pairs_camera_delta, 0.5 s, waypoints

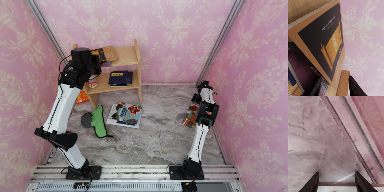R 458 62 1075, 15 44 88, 85 39 -34, 56. L -265 -204 705, -2 -55 84, 5 -83 -55, 48. Camera 885, 0 -64 -77

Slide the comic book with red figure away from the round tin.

R: position x=-9 y=+30 z=+3 rotation rx=-2.8 ry=-0.5 rz=+1.1 grip=-1 | L: position x=-7 y=-9 z=+19 rotation rx=+0.6 ry=-0.8 rz=-0.2 grip=+1
